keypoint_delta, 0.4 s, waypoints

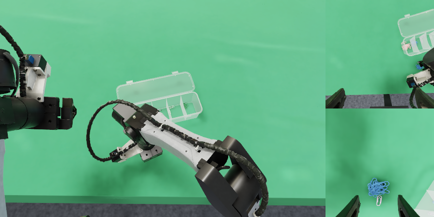R -48 744 211, 0 100 1, -42 -1 91, 53. L -254 479 226, 1 89 46, 100 0 -3, 93. Camera 779, 0 90 44, 100 0 0

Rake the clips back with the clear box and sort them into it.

R501522501502499495500500504 L500500500
